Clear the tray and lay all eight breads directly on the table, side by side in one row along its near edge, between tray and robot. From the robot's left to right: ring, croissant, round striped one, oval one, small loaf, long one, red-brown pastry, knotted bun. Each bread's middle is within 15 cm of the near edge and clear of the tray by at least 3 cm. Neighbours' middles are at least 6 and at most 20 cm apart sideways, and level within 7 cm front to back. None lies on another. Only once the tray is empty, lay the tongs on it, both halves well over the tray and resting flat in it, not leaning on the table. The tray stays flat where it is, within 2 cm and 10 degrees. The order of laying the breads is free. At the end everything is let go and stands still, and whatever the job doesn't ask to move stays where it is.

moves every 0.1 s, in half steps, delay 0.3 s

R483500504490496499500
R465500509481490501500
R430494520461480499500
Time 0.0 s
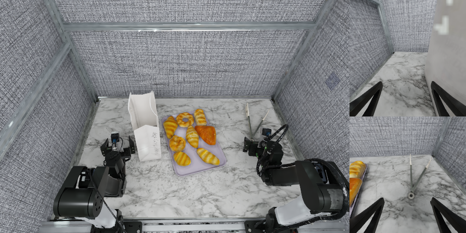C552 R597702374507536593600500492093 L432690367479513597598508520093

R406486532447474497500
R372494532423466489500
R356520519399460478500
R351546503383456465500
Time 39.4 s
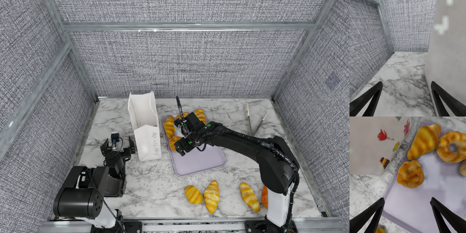C552 R507702367467589532575504566092 L432690367479513597598508520093

R510518486488494496500
R509516489491496497500
R509514492492496498500
R507514493492496498500
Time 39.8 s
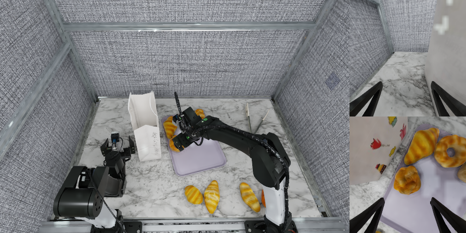C552 R506702371468590530575505566092 L432690367479513597598508520093

R507514493492496498500
R504512495494498499500
R502504496
hold
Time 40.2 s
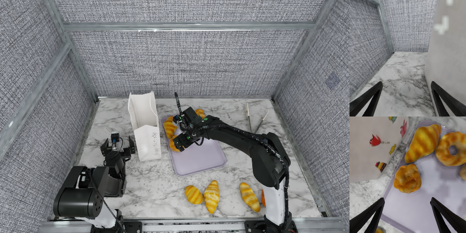C552 R507703370468591528575506566092 L432690367479513597598508520093

hold
hold
R491510508
R484524516504502502500
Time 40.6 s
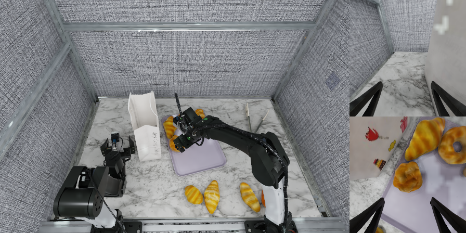C552 R507704369469592525574507567092 L432690367479513597598508520093

R476550521
R470572527
R471568524503502501500
R472556523
R476528521505502504500
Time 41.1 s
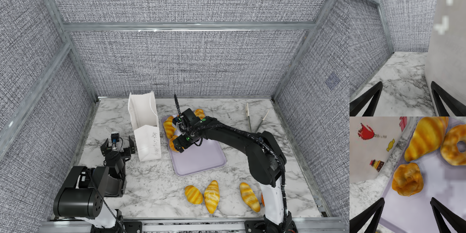C552 R506708371469592525574507567092 L432690367479513597598508520093

R477508523509502506500
R481498518509502506500
R484498513506502506500
R487500509505502504500
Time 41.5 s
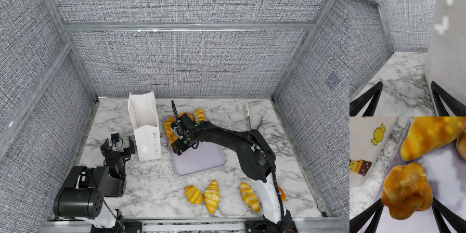C552 R505719372471593523574507567092 L432690367479513597598508520093

R488500508
R487500506504502502495
R490502507504502502495
R492502506504502502494
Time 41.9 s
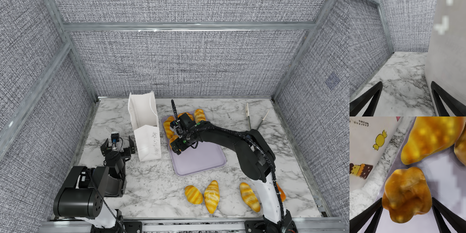C552 R504718374469592524574507567092 L432690367479513597598508520093

R493500504503502501494
R496500501502502499494
R497500499502502499494
R499500498500502500494
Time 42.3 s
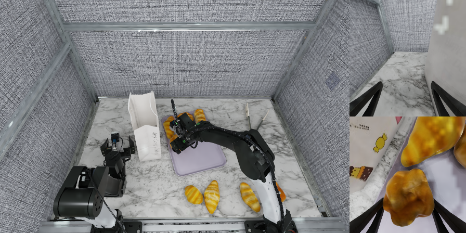C552 R503719374468591526574507567085 L432690367479513597598508520093

R502500499500500500494
R502500499500500500494
R502500499500500500494
R502500499500500500495
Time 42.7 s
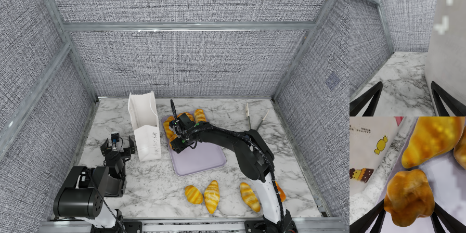C552 R502719375469591526575507566077 L432690367479513597598508520093

R502502499499500498495
R502500499499500498507
hold
hold
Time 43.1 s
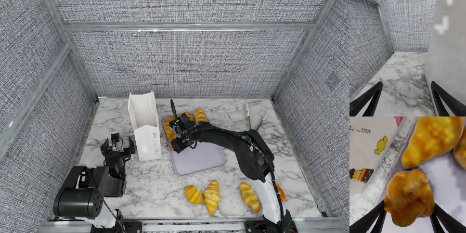C552 R502718375468591527575507566075 L432690367479513597598508520093

hold
R506484498
R512468499
R522432500
R530396502
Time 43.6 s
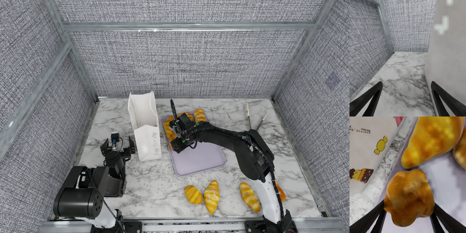C552 R502718375469591527575506566075 L432690367479513597598508520093

R567370496502506503500
R606350497505514504500
R651378488506522506500
R676426479501528502500
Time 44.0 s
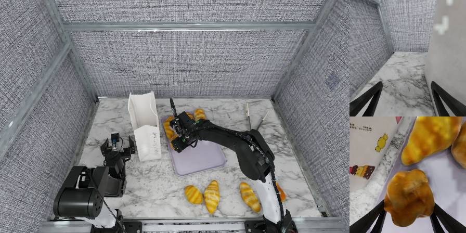C552 R504715374471593524575506566075 L432690367479513597598508520093

R685476468497530499500
R677494474497530499500
R671492472501530502500
R664482475508530504500
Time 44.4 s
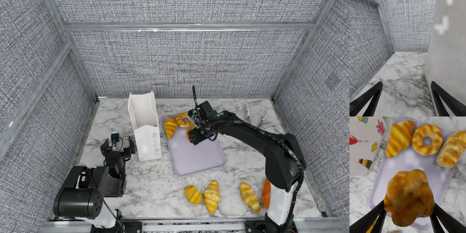C552 R527698373474592530584506554075 L432690367479513597598508520093

R657478465512528507500
R653480456511528505500
R648484440509528506500
R643488429508528504500
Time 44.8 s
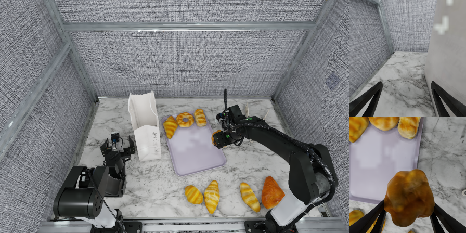C552 R557700368483593532593505535075 L432690367479513597598508520093

R635492410507528503500
R626496397504526502500
R615500380502524503500
R607504369499524503500
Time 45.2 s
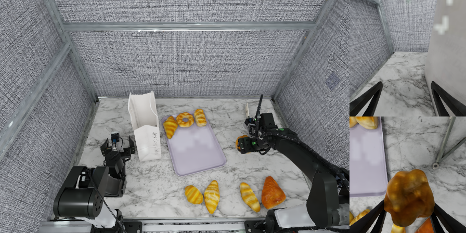C552 R584698359490592538599505514075 L432690367479513597598508520093

R595508358498522504500
R584510353496520505500
R587512356498516501500
R588512362502512499500
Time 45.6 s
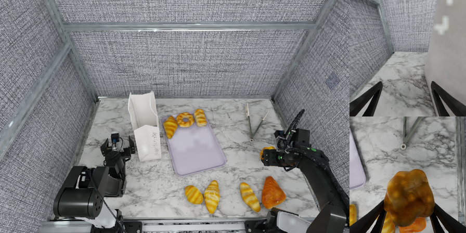C552 R607697341500591542600504492075 L432690367479513597598508520093

R590538375503506493500
R588562391504500488500
R542596429503488498500
R509610463505482504500
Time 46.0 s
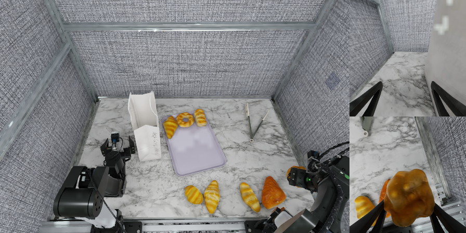C552 R628697318513591540595501468075 L432690367479513597598508520093

R486590493506478506500
R485562503508484502500
R493536507509490499500
R487526506508494502500
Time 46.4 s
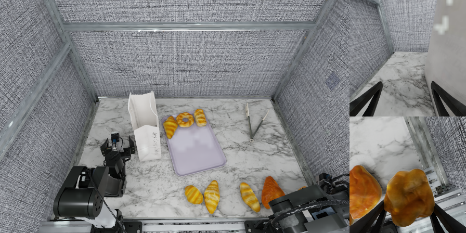C552 R635712303510593536593504464075 L432690367479513597598508520093

R484516506509496503500
R483510507509496503500
R483508507508496504500
R480506506508496504500
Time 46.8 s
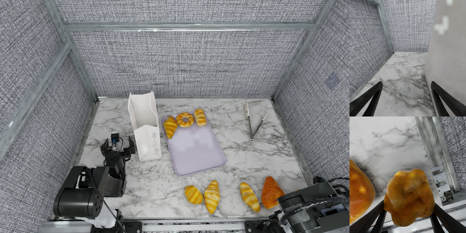C552 R635719303509593537595504468075 L432690367479513597598508520093

R479506504507496507518
R477506506507496507518
R482506505506498506511
R485504503503498505500
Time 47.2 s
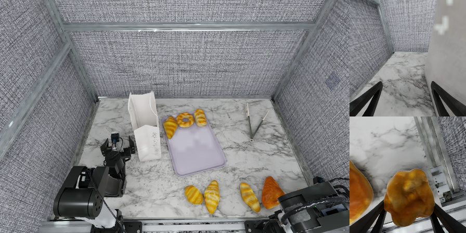C552 R635719303509592538595503468078 L432690367479513597598508520093

R491502501
R496498501
hold
hold
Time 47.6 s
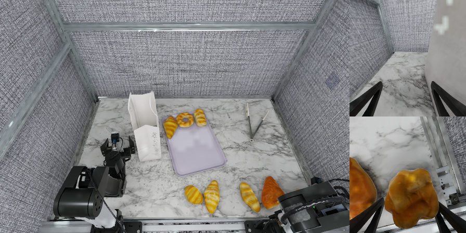C552 R633720304507591540595506470092 L432690367479513597598508520093

hold
hold
R499482491
R497466485
R493434476
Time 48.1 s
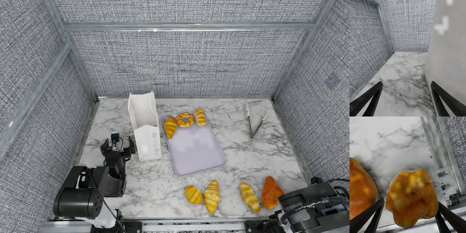C552 R633720304507591541595506470092 L432690367479513597598508520093

R491408475500496500500
R458414520502482499495
R423436565501470502495
R391468614500460507494
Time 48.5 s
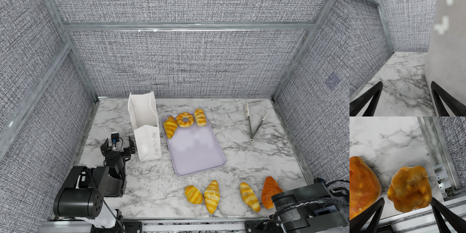C552 R633714301509591540595505468092 L432690367479513597598508520093

R392486630498466508494
R404498634496474505494
R423502640499484498494
R434496650502488492494
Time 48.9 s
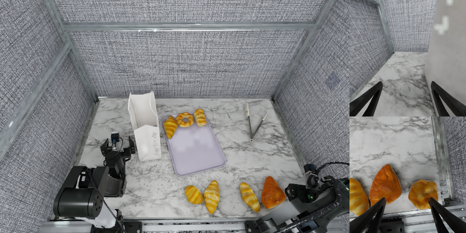C552 R620703313501590544600503493085 L432690367479513597598508520093

R438486664510488486494
R433474674519484485494
R422472675524482486494
R407472670524476489494
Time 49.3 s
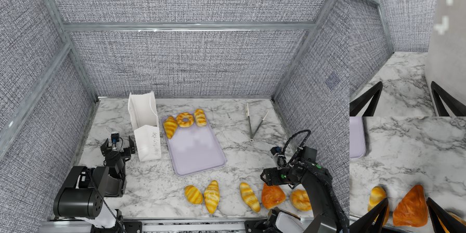C552 R600707331484592535598509519076 L432690367479513597598508520093

R393476665524474489494
R382476658523470492494
R375476651523468492494
R368478645523466494494
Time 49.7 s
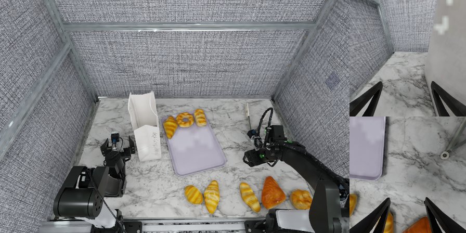C552 R583706353480592533592506538067 L432690367479513597598508520093

R362480640521464496494
R356482630521462496495
R350484621518460495500
R347488606515458497500
